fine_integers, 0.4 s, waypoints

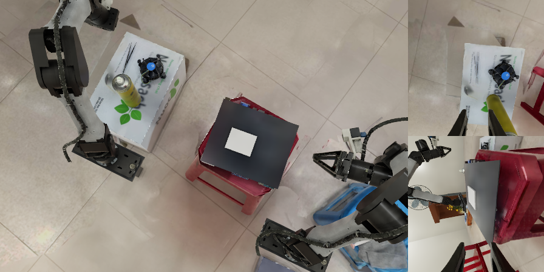R 247 -252 552, -7 94 -35, 4 -34 -94, 32. L 372 498 505, 27 2 -96, 13 -99 1, 26. Camera -23 -29 1552, 18 9 -98, 44 -90 0
24706,-25202,55150,-19213,-891,434,3166,37240,49836,50485,-30992,-2120,-4219,2591

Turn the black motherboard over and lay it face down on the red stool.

26576,-26290,56750,-20589,-329,436,3234,37270,49848,50512,-30972,-2180,-4033,2636
